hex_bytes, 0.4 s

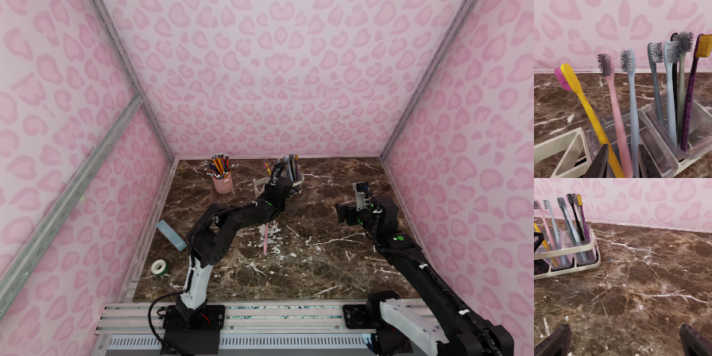R 293 685 440, -18 48 86, 98 0 20, 92. L 39 755 602, 4 37 93, 100 -2 -4, 25. Camera 889, -1 77 63, 100 1 0

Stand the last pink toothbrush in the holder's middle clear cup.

8008008008008008000005D773D57A7FC38C861AB3
